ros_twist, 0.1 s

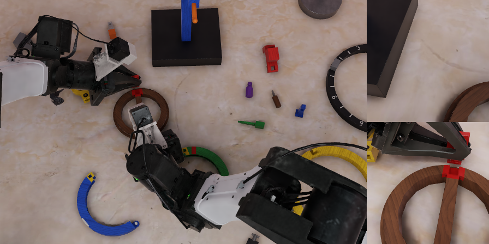R 309 80 29, 79 39 -48, 43 -90 -2, 0. L 426 102 33, 17 -85 -50, -98 -20 1, 5. Camera -6 -1 845, 39 0 -92, 0 -100 0

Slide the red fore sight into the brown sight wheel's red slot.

right_twist: {linear: {x: 0.000, y: 0.000, z: -0.004}, angular: {x: 0.00, y: 0.00, z: 0.00}}
right_gripper: {position: 0.000}
left_twist: {linear: {x: -0.003, y: -0.006, z: 0.000}, angular: {x: 0.00, y: 0.00, z: 0.00}}
left_gripper: {position: 0.000}
